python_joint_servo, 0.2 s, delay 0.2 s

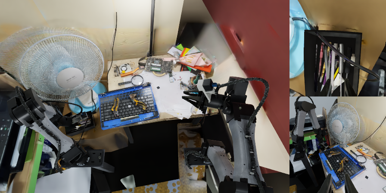R joints -10 48 48 -45 -76 -44, 194 -178 293, 34 93 -17, 94 -34 -1, 22. L joints 39 119 37 -6 21 108, 231 418 -117, 25 -27 -93, -92 -37 -14, 22. Camera -122 -22 888, 47 1 -88, -1 -100 -2
right.servo_j([-0.173, 0.831, 0.839, -0.792, -1.322, -0.766])
right.gripper.move(0.022)
left.servo_j([0.678, 2.075, 0.645, -0.111, 0.372, 1.891])
left.gripper.move(0.022)

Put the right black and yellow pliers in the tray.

left.servo_j([0.661, 1.853, 0.617, -0.325, 0.356, 1.894])
left.gripper.move(0.021)
